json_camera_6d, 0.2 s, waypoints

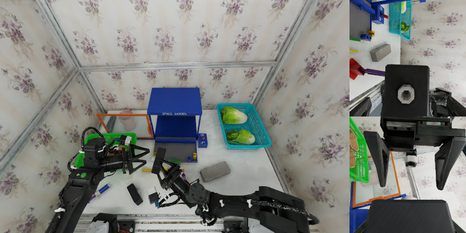R -64 201 612, -73 -61 31, 23 -65 -73, 76. L -125 167 615, 91 -7 41, 26 -66 -70, 94. Camera 860, -3 -66 -75
{"right": {"position": [-0.064, 0.201, 0.612], "rotation": [-0.645, 0.462, -0.608, 0.226, -0.645, -0.730], "gripper": 0.076}, "left": {"position": [-0.125, 0.167, 0.615], "rotation": [-0.322, -0.744, 0.586, 0.264, -0.664, -0.699], "gripper": 0.094}}

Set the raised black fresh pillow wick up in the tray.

{"right": {"position": [-0.064, 0.200, 0.612], "rotation": [-0.653, 0.461, -0.601, 0.217, -0.646, -0.732], "gripper": 0.066}, "left": {"position": [-0.124, 0.166, 0.613], "rotation": [-0.319, -0.752, 0.577, 0.260, -0.655, -0.709], "gripper": 0.095}}
